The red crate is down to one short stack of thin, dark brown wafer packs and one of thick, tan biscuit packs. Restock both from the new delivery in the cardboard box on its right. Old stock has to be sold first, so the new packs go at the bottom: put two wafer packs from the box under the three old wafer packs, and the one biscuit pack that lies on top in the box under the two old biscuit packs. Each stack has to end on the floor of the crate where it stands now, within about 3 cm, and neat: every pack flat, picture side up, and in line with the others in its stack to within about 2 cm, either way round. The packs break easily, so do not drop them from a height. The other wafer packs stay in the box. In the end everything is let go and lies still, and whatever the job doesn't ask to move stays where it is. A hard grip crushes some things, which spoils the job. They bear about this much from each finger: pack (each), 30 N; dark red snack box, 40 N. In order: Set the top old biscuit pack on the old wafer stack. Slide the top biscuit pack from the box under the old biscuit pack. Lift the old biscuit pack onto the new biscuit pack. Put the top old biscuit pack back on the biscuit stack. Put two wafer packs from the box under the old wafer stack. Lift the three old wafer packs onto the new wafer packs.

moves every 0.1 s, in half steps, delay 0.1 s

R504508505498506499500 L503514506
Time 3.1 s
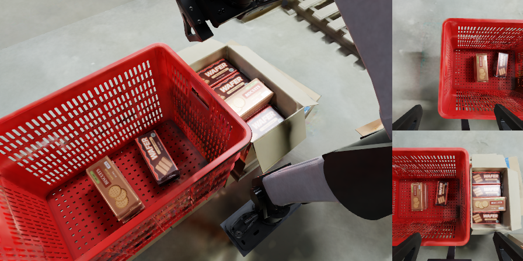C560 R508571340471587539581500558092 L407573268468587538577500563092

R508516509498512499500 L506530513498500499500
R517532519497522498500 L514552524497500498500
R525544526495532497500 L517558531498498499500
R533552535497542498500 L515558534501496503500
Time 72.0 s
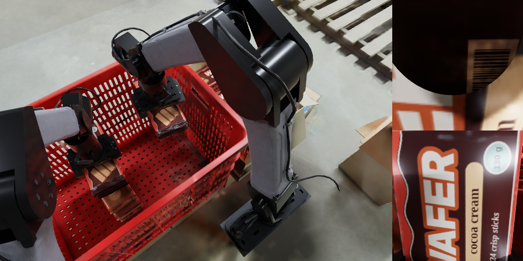C560 R476648347497597524592493539077 L432667317492599509585502552077

R451580488502492517500 L498476512508500502500
R453580489502492517500 L499492506
R453580489502492517500
R453580489500492516500
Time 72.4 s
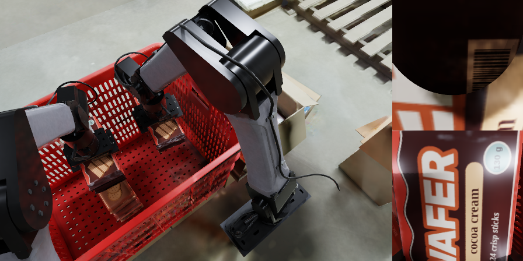C560 R474662346496597524591493542077 L431664318492599512586501552077

R452580487500494516500
R455580486501494514500
R457576482500494516500
R462554485501496514500
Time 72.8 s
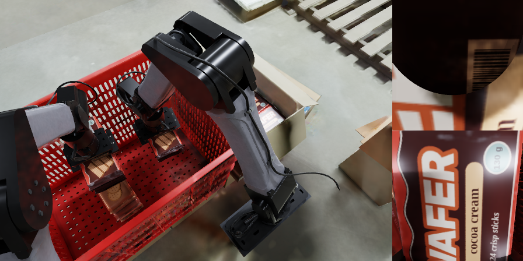C560 R471676344495597524589493544077 L431664318492599512586501552077

R467544490499496513500
R467534493499496513500
R467536493499496513500
R469532489498496512500
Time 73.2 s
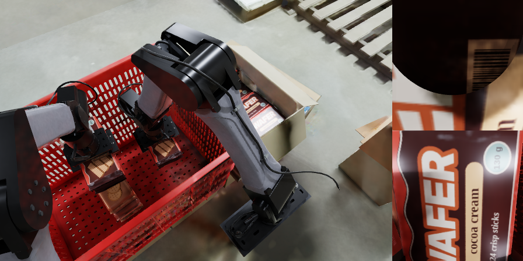C560 R470683343495597525589494545077 L431664318492599512586501552077

R468526491499496513500
R467518493499498513500
R468516496499498513500
R470516492498498512500
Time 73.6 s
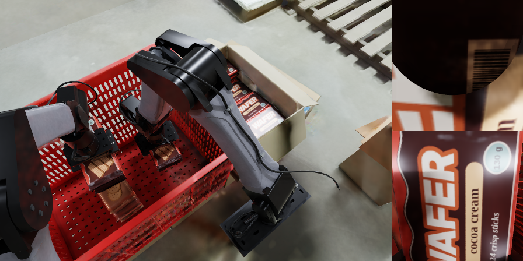C560 R469687342494597525589494545077 L431664318492599512586501552077

R472516493498498512500
R469516494498498512500
R469508494498496512500
R470504497498496512500
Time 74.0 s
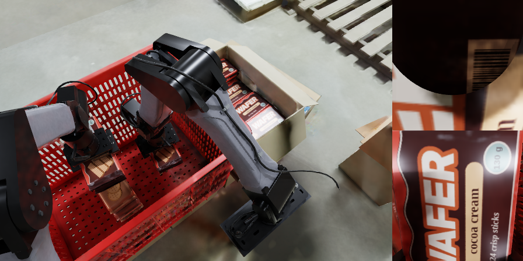C560 R470690342494597525589494545077 L431664318492599512586501552077

R469498498498496512500
R469498498498496512500
R470498497499498511500
R470498497499498511500
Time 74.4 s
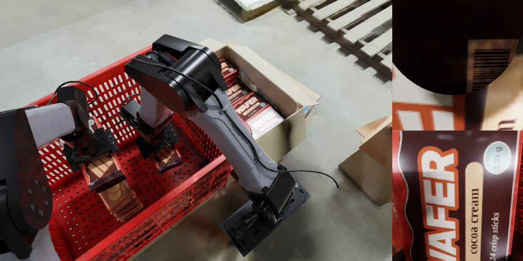C560 R469690342493597525589494545077 L431664318492599512586501552077

R472498496497498510500
R479498497498498508500
R488498500
R496498500
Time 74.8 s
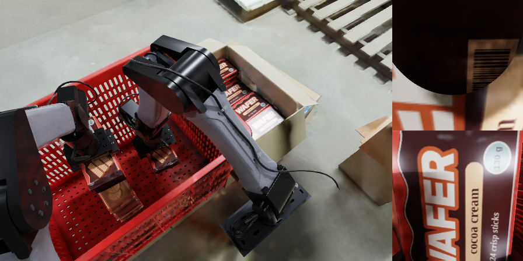C560 R466690342489596524589498546077 L431664318492599512585501552077

hold
hold
hold
R500516500
R500534500
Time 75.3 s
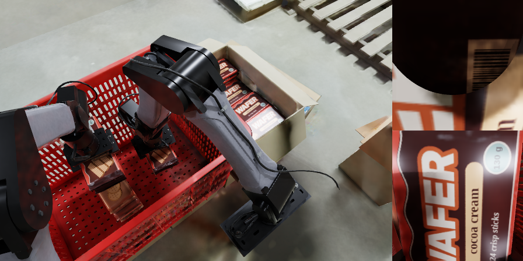C560 R466690342489596524589499546077 L431664318492599512585501552077

R497560501
R498576499
R497584501
R494582503
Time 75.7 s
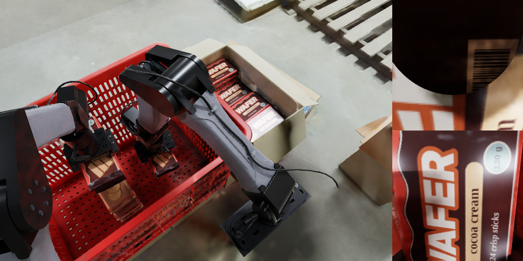C560 R466702341491597523589498546077 L431664318492599512585501552077

R489576507
R486570508504500505500
R489550507504500505500
R493536505
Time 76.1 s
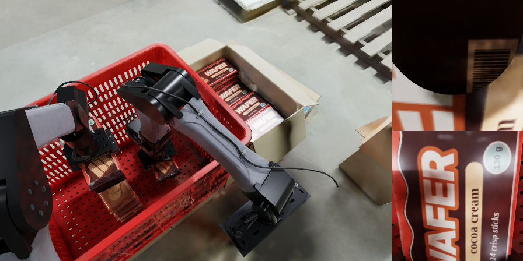C560 R465715341490597523589498546077 L431664318492599512585501552077

R496524502
R495522504
R499524502
R503526499
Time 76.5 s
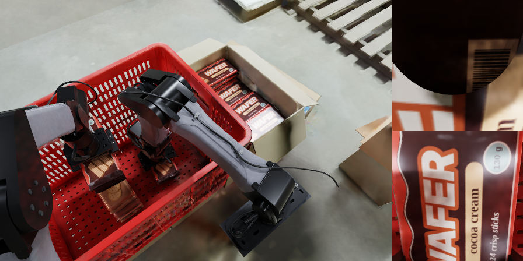C560 R464719342489596524589499546077 L431664318492599512585501552077

R505518496
R505510496
R504502498
hold
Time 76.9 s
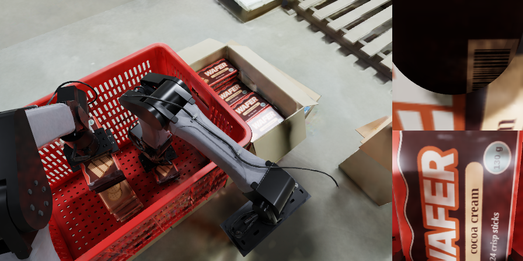C560 R465721342489596524589499546077 L431664318492599512585501552077

hold
hold
R504502498498498499516
R504502498498498499516
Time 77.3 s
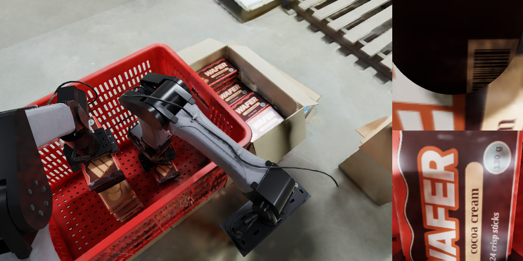C560 R464721342488596525589499546082 L431664318492599512585501552077

R505502496498498499511
R507502495
R505488499
R503476499
R502456501
R502436501
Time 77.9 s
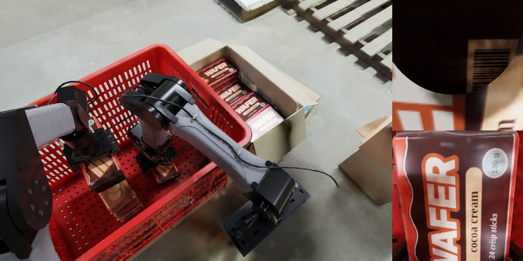C560 R464721342488596525589499546092 L431664318492599512585501552077

R499416502
R497408505
R502396504
R510388499
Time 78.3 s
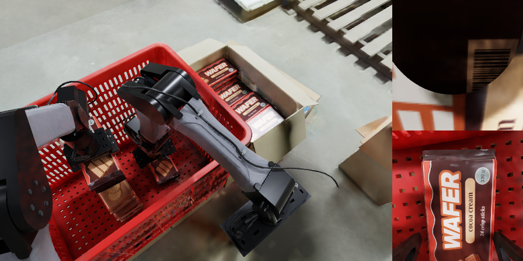C560 R462709344486595526589501546092 L431664318492599512585501552077

R522370499497500494500
R528356504497500494500
R538352510495500493500
R549352514495500493500
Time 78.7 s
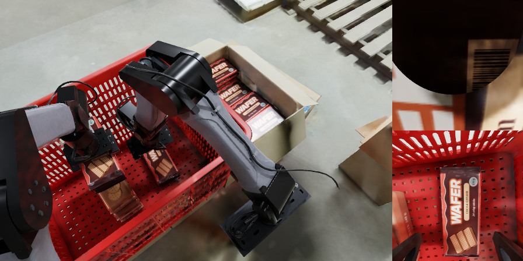C560 R462687345485595527588501547092 L431664318492599512585501552077

R564360513494500490500
R571366508491498488500
R571368504489496487500
R571368501489496487500
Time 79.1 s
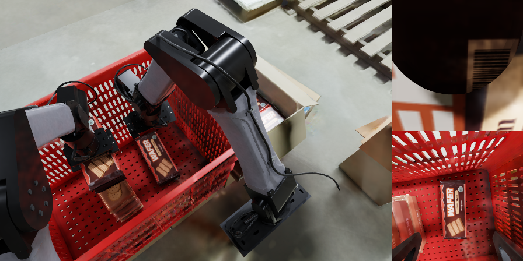C560 R467664350485595528589501545092 L431664318492599512585501552077

R564364504490496490500
R556356511492496493500
R552350514494496494500
R556350511492496493500
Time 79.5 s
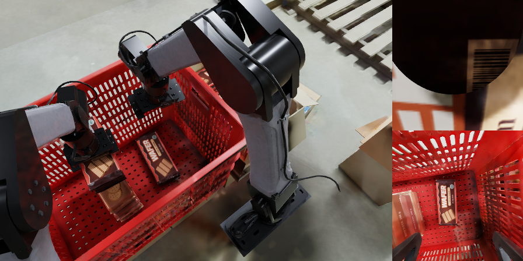C560 R474644355486595528589500545092 L431664318492599512585501552077

R554364503492494493500
R552378498491494492500
R547406490491496492500
R542424487491496492500
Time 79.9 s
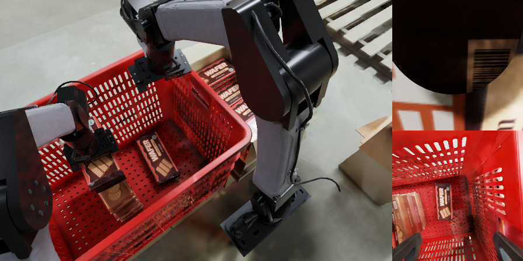C560 R478625359487595528589499545092 L431664318492599512585501552077

R532450484491496495500
R525464484495496497500
R520472486
R515472490
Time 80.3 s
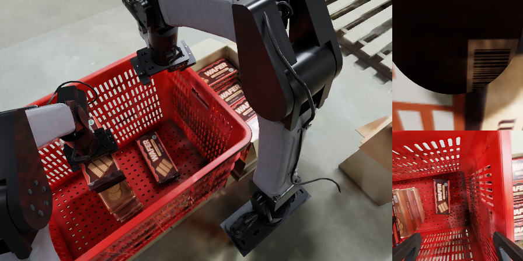C560 R481622358489596524589498546092 L431664318492599512585501552077

R514470492
R513470494
R510474494
R505484499
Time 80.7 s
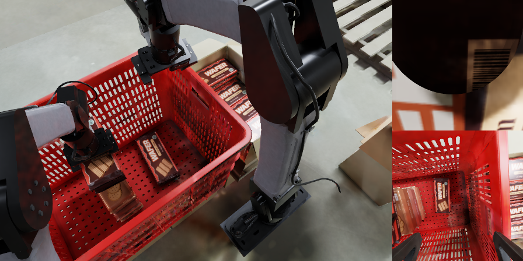C560 R482619357488596525588499547092 L431664318492599512585501552077

R500494500
hold
hold
hold
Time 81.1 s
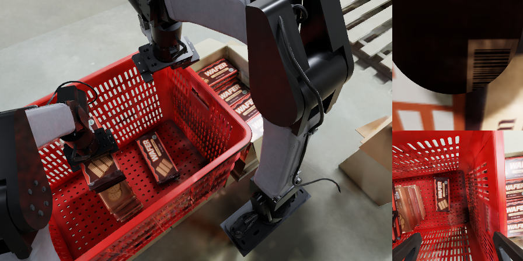C560 R483618357488596524588499547092 L431664318491599512585501552077

R499504502
R499504502
R499504502
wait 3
R512498511 L513502510
R525494521 L526504519
R544488536 L547506534
R554482542 L562514540497502498500
R561482542 L571526536492500498500
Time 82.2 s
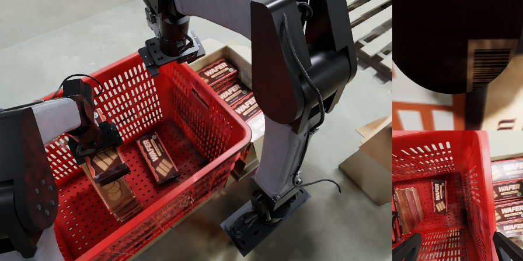C560 R488616363488596526589499545092 L437662326491598518586499550077

R562482540495496497500 L570534526488498498500
R562488537493494496500 L569534521485496498500
R561492539493492496500 L564532521486494501500
R560498536490492497500 L561534523487494502500
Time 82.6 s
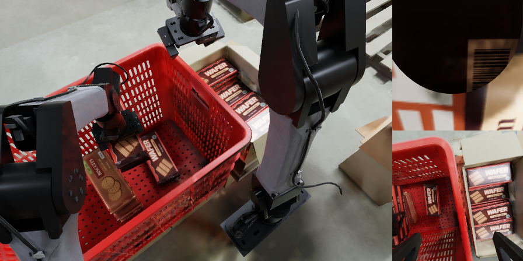C560 R499610372488595528590499543092 L449664336494598518588497548077

R561500535490492497500 L559538522487494502500
R550502529490492497500 L551554515486494504500
R539504520490492497500 L543570509485494505500
R518512505490490497500 L527588497485494505500
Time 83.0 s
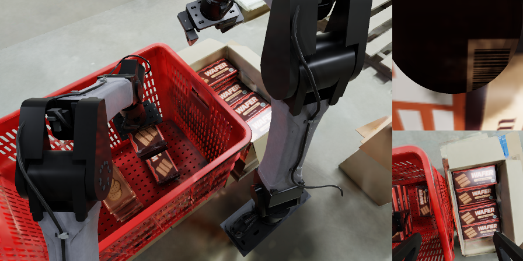C560 R509607379489595528590498543092 L461667344495598519588495548077

R505518496489492499500 L515598490484494507500
R496520491491494500500 L499600481486494508500
R495520493491496500500 L491596483491494508500
R496518495493498500500 L488590489496496507500
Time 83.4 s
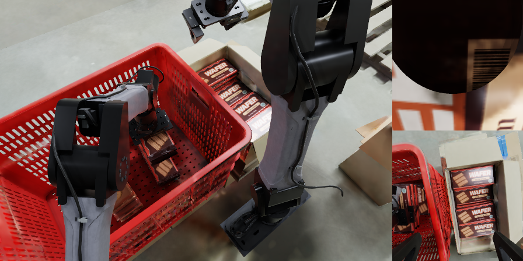C560 R510606379488596527589498546092 L464681343495599513587498549077

R496518495493498500500 L488586493499496506500
R498516496494498499500 L489588496499498506500
R498510496 L488590493499498506500
R499504497 L488592493499498506500
